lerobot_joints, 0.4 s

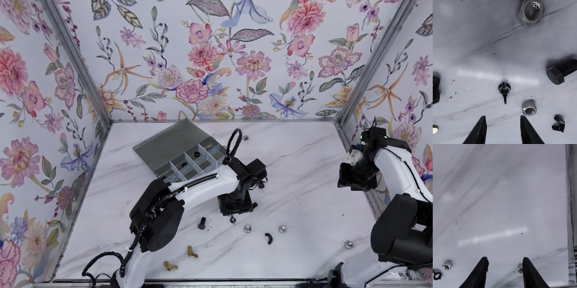R joints -18 93 78 -67 -2 -3, 303 -396 138, 13 0 -99, -26 -97 -3, 40. L joints -53 120 98 -68 0 -62, 243 -13 72, 1 1 -100, 16 -99 -1, 39. Camera -124 40 870, 64 0 -76, -1 -100 -1
{"right_j1.pos": -17.8, "right_j2.pos": 93.3, "right_j3.pos": 78.1, "right_j4.pos": -67.2, "right_j5.pos": -1.7, "right_j6.pos": -3.2, "right_grip.pos": 43, "left_j1.pos": -52.8, "left_j2.pos": 120.1, "left_j3.pos": 97.8, "left_j4.pos": -68.3, "left_j5.pos": 0.2, "left_j6.pos": -61.7, "left_grip.pos": 41}

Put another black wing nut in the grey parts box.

{"right_j1.pos": -17.8, "right_j2.pos": 93.3, "right_j3.pos": 78.1, "right_j4.pos": -67.2, "right_j5.pos": -1.7, "right_j6.pos": -3.2, "right_grip.pos": 42, "left_j1.pos": -52.7, "left_j2.pos": 121.0, "left_j3.pos": 97.2, "left_j4.pos": -66.8, "left_j5.pos": 0.7, "left_j6.pos": -64.5, "left_grip.pos": 42}
